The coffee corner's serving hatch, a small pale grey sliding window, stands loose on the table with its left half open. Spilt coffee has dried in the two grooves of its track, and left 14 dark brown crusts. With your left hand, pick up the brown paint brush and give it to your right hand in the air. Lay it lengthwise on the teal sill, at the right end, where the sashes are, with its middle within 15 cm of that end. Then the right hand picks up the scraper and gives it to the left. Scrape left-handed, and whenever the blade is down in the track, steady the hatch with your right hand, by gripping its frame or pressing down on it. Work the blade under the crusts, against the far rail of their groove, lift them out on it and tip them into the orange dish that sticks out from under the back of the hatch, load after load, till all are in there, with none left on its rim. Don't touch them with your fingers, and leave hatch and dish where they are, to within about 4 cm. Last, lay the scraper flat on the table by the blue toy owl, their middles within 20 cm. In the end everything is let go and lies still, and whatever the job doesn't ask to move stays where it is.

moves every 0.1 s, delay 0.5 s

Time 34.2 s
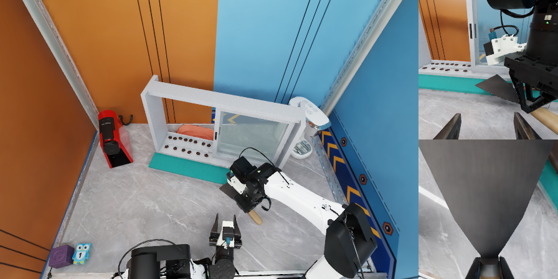C552 R541702333500600507580496559020 L524693318509501600600499491054

R492488515507521501490 L504507499
R492488513507519501490 L503506499
R490488514507518501490 L502503499
R492489513507514500490
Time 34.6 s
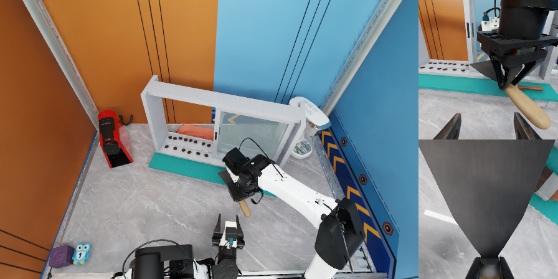C552 R534696341499599514594496534020 L526693318509501600600499491054

R494490512507513500490
R495490511507514500490
R494489512507514500490
R493489512507513501490
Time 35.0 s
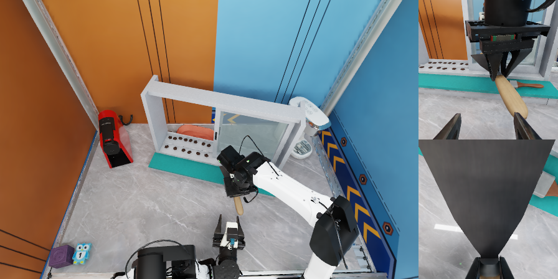C552 R532694343500599516598497518020 L526695318509501600600501491054

R495490511507512500490
R496491510506510500490
R497491510506507499490
R498492509505505499490
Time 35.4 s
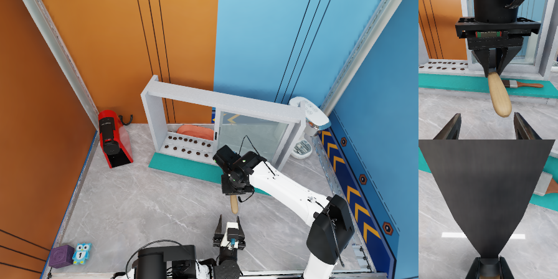C552 R530693344502598519600497506020 L527695318509501600600501491054

R500492509505503499490
R500492508505502499490
R499492508505502499490
R499492508505501499490
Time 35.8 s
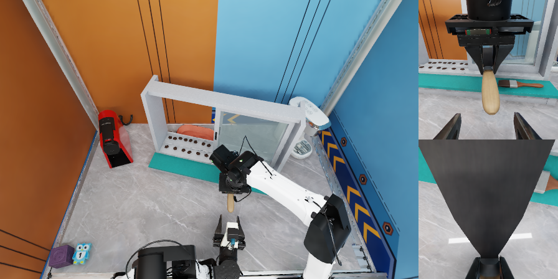C552 R528692345502598521600498495020 L527695318509501600600501491054

R499493507504501499490
R500496505
R500499503
hold
